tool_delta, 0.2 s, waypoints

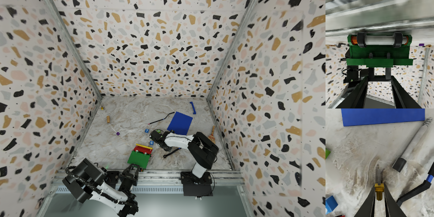R 65 852 346, 18 94 31, 87 0 -49, 18. L -147 785 179, 23 31 92, -97 2 24, 47. Camera 872, 3 76 64, 100 -4 0

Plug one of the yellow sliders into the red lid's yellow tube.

R509494472503497497482 L500500500500500500455
